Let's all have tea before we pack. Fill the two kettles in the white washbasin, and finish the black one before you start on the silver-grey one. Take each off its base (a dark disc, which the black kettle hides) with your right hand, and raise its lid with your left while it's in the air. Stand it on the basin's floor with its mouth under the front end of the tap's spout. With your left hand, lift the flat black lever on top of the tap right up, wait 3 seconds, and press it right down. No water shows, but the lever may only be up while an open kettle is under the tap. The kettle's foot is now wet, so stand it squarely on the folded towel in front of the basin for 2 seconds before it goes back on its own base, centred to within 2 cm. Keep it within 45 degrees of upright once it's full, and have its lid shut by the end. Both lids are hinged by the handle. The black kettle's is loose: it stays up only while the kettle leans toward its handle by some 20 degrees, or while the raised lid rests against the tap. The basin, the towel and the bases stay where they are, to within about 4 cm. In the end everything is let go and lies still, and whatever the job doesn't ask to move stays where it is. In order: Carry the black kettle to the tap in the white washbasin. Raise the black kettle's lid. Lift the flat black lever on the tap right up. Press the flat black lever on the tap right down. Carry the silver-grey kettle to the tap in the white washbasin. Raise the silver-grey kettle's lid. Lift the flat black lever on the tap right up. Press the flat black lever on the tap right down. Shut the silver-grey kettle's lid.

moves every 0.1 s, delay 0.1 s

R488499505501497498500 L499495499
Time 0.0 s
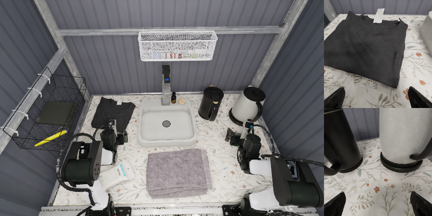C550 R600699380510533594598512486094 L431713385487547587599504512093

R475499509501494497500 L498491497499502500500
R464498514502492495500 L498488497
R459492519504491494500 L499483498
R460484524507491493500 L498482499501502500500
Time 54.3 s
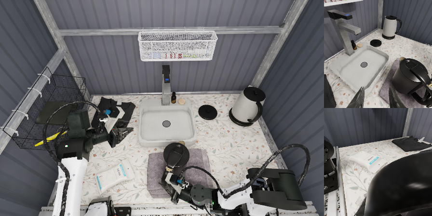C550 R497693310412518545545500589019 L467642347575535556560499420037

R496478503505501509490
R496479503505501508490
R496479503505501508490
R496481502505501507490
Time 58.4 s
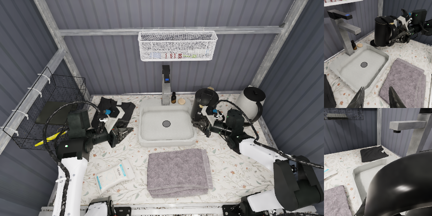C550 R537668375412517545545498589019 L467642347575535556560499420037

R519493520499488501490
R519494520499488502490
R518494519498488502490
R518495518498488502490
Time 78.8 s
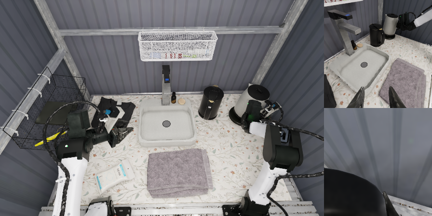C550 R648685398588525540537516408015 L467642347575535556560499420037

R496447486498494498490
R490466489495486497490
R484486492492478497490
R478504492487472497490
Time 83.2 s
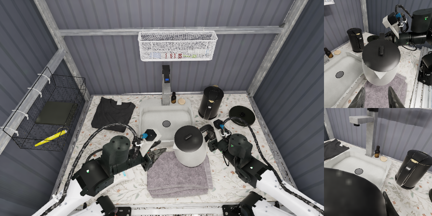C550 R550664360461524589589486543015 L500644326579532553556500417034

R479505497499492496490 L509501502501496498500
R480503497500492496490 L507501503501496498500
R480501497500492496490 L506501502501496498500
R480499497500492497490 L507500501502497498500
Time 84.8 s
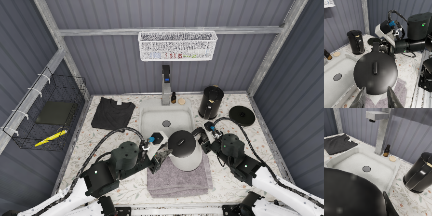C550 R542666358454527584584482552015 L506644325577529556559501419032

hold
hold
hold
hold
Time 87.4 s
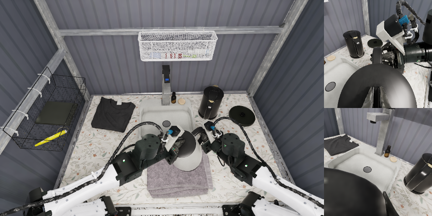C550 R542666358453527584584483552015 L520651336577529557560500420010

R499493500506500492490 L498496497494501509491
R500490500509500488490 L497495496492501512491
R500486500512499484490 L496494496490501515491
R500484501514499481490 L496493496489501516491
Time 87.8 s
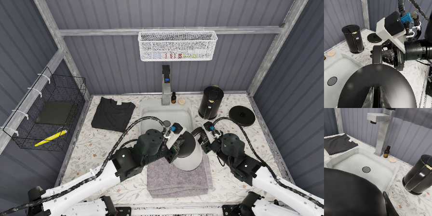C550 R542665358454526585583478552015 L519650336574540554559501419010

R500483501514499479490 L496494496488501516491
R499484500514499479490 L496496496488501516491
R499485499514499478490 L497498496487501516491
R500486499514499478490 L498499497487501516491
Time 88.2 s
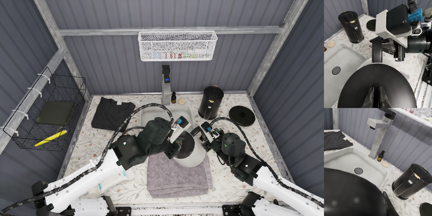C550 R542661359458523588579461548015 L518647335565558548558502419010

R500485500514499477490 L499499497487501516491
R500483500514499478490 L500499498488501516491
R500482500514499478490 L501498499489501515491
R499483499513499479490 L502499499489501515491
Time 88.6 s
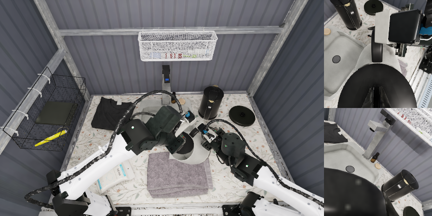C550 R543658359461520590571444543015 L518646336553575539557502418010

R499486499512499481490 L502501499491501512491
R499488499511499483490 L501502499493501510491
R498490499508499487490 L500502499496501506491
R498492499506499490490 L500502499498501503491
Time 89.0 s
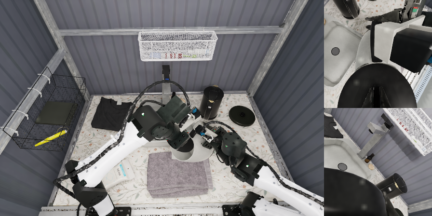C550 R543655359463517591563432538015 L519645336543585531557501418010

R498493499505499492490 L500501499499501501521
R498494499504499493490 L500501499500501501521
R498494499504499494490 L501501499500501501517
R500494500503500494490 L499501498
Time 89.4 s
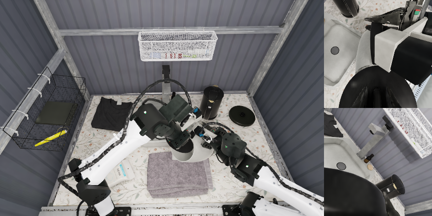C550 R543655359463517591560429537015 L520645336543585530557501418029

R501494501503500495490 L498500498
R501496501502500497490 L497500498
L495494496501500498500
R501503500 L493489495503500496500
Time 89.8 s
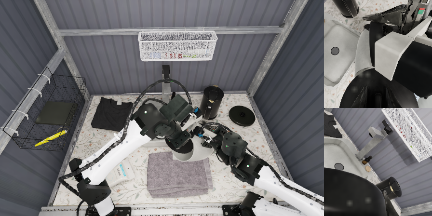C550 R542652359462515591557426536015 L520645336543585530556501417029

R501503500 L492486494503500495500
R501503500 L491483493504500494500
R501503500 L491483494504501494500
R501503500 L492486494504501494500
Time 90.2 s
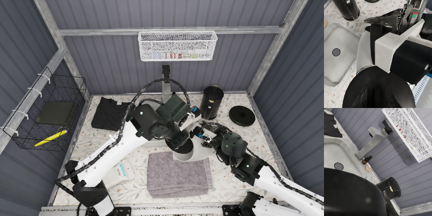C550 R542652359462515591557426535015 L519642336546583532556501417029

R501503500 L493489495503501495500
R501503500 L494489495503500495500
R501503500 L494488496503500495500
R501503500 L495491497503500496500
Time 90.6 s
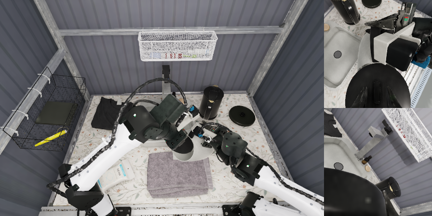C550 R542652359463515592557426535015 L517639335549580534555501417029

R501503500 L495494497502500497500
R501503500 L496496498
R501503500 L496498498
R500503500 L497497498
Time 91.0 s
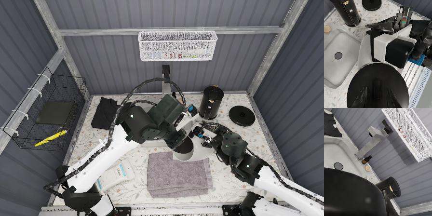C550 R542652359463515592557426535015 L517638334550579535555502417029

R500503500 L497497498
R500503500 L497496498
R501503500 L497497498
R500503500 L499499499
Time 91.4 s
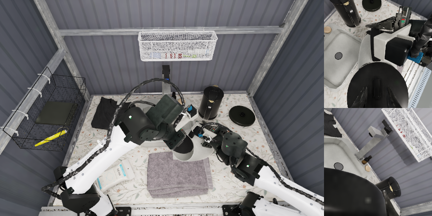C550 R542652359463515592557426535015 L516637334551578536555502417029

R500503500
R500503500 L501501501
R500503500
R500503500
R500503500
R500502500
R500502500
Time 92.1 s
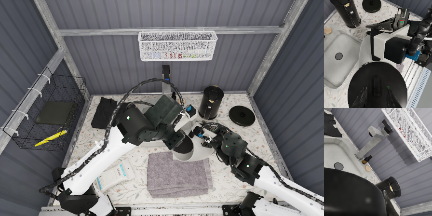C550 R542653359463515592557426535015 L516637333552578536555502417029

hold
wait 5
L491497500504501499500
L482492498507503497500
L470485496513505496500
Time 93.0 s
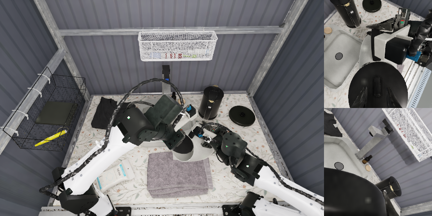C550 R542653359463515591557426536015 L516638334551578536555502417029

L461474493518508493500
L471473493516508493500
R501494501500501507490 L473476497518509494500
R501488502500502515490 L476482502518510495500
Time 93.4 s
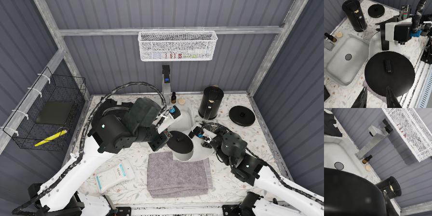C550 R542653359463515591557426536015 L504632333557570544553510416029

R503486505499503522490 L474491510520511498500
R505484507499504527490 L475488514522512498500
R507483509499505530490 L481487518524514498500
R507484510499505532490 L485488522524515499500
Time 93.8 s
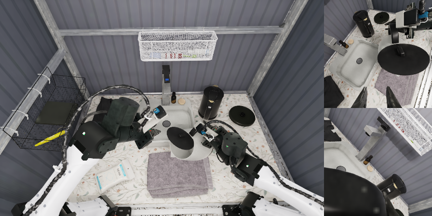C550 R544653360464514592569437536015 L493630337560562551549522416029

R506485510498505533490 L489492526524515501500
R506486510498505533490 L492493528524516502500
R506485510498505533490 L494493528525516502500
R507485510499505534490 L494493529525516502500
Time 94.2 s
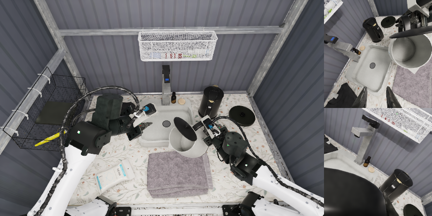C550 R547654363468512594584457533015 L486630347563553557542538418029

R507484511499505534490 L497495530524515502500
R508484511499505535490 L498497531523515502500
R508480511501505535490 L500498531522514502500
R509477511503505536490 L501498531522514502500
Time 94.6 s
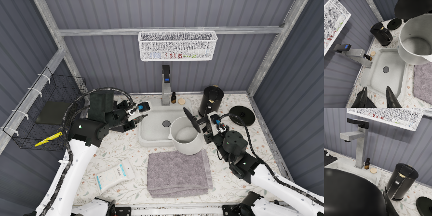C550 R549655366473510596594480529015 L482631358567544560533555423029

R509471515508507536490 L504497530521514502500
R510467519511508535490 L505497529520513502500
R509466527516510532490 L507498528519512502500
R511465532519513530490 L507499526518511502500
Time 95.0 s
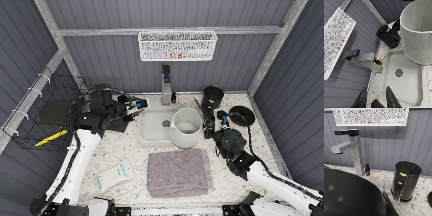C550 R551654371478504597598502522015 L481632369572536560525567430029

R509470537520513525490 L509500525517511502500
R506472538521513522490 L509501525515510501500
R505464525520509519490 L507499516512508501500
R501463522519505517490 L507498514511507500500
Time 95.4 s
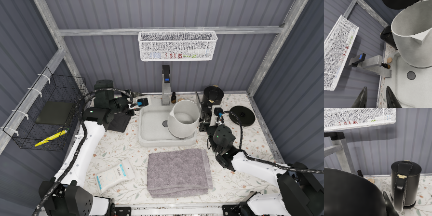C550 R552662383490499600599510510015 L483634378576530558518576438029

R499464520519503516490 L508495514512507500500
R498464518517501515490 L508495512510507500500
R496480517513499512490 L508497515509507501500
R494491515509497510490 L509495516510507501500
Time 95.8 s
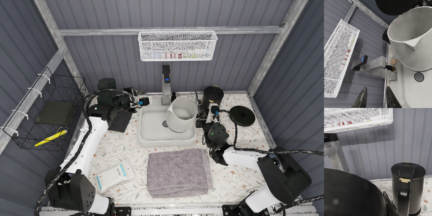C550 R551664390494494600599513507015 L484635384578527556514580442029

R495486512510498511490 L507490511510506500500
R493492513508496510490 L508492512510506500500
R492493513508495510490 L509492513510506500500
R492498515507495510490 L511492517511507500500
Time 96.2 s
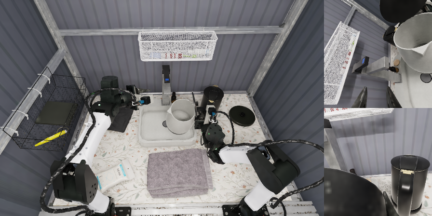C550 R550673393494498600599511506015 L486636389580524554511584446029

R491505517505496509490 L511495518511507500500
R491507517501499509490 L512495517510507501500
R491507517499501509490 L512494515510507501500
R491501516496505509490 L513492514511507501505
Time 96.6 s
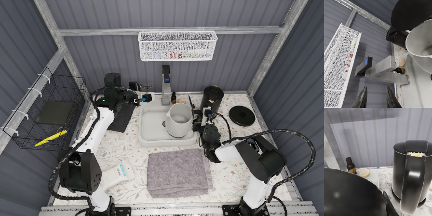C550 R549684397493505600599509507015 L488637396582522553508587452029

R491501516492509509490 L512494513510507500505
R491499516489512508490 L512495512509507500500
R487500514488513508490 L512496512509507500500
R485499514489512508490 L512495511509507500500
